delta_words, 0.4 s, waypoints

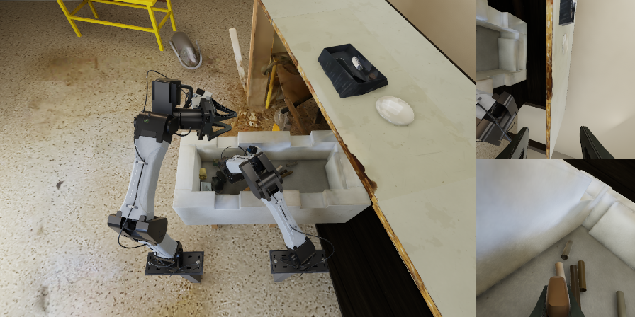R 128 992 569, 84 26 48, 55 -44 -71, 14. L -22 549 458, 93 29 20, 28 -96 11, 52. Camera 1181, 0 86 52, 100 0 0

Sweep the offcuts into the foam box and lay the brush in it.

R left 4 up 3 away 5 tipaway 2 ccw 1 tipright 2 close 14 L right 0 open 1
